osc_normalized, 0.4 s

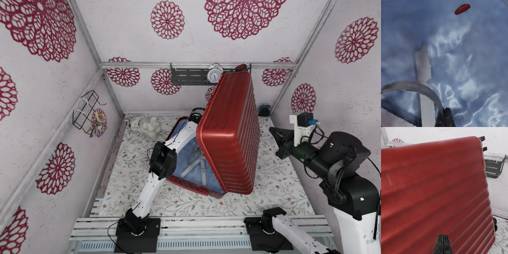R 207 -216 479, 88 44 -18, 44 -90 0, 0. L 416 -73 119, 13 -46 -88, -69 -68 25, 3. Camera -128 71 891, 65 -2 -76, -1 -100 1

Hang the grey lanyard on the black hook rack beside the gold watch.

[0.000, 0.000, 0.000, 0.000, 0.000, 0.000, 1.00, 0.235, 0.484, 0.404, 0.170, -0.398, 0.183, 1.00]
